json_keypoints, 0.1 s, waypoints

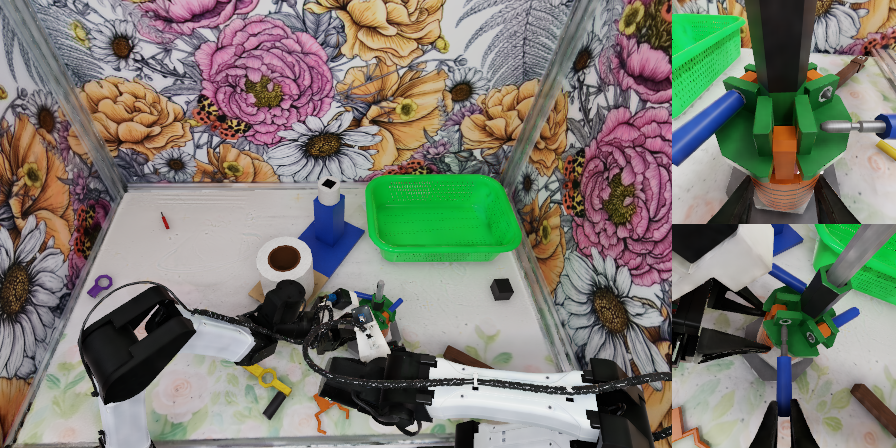R 171 -136 141, 73 -3 -68, 19 -95 25, 10. L 252 -104 83, 18 -92 -34, -98 -19 0, 43. Camera -145 -50 876, 65 -1 -76, -2 -100 0
{"right": {"points": [82.6, -131.6, 222.3, 167.7, -121.4, 137.0, 173.5, -149.7, 144.6]}, "left": {"points": [231.0, 6.9, 124.4, 221.0, -109.8, 83.3, 283.1, -97.9, 83.2]}}

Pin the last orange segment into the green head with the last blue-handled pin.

{"right": {"points": [83.3, -132.7, 224.3, 168.8, -125.2, 139.8, 172.9, -144.1, 144.7]}, "left": {"points": [233.9, 3.4, 128.7, 244.9, -109.8, 89.2, 264.6, -106.2, 89.3]}}
